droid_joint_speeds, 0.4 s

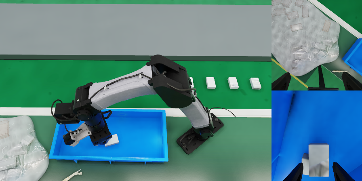R joints 55 119 92 -65 -3 -23, 207 12 42, -8 0 -100, 98 -20 -7, 54. L joints 12 77 98 -85 6 10, 275 354 295, 44 0 -90, 1 -100 0, 92. Camera -88 72 800, 42 -32 -85, -60 -80 0

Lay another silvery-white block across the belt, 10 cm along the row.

[0.00, 0.00, 0.00, 0.00, 0.00, 0.00, 0.41, 0.00, 0.00, 0.00, 0.00, 0.00, 0.00, 0.00]
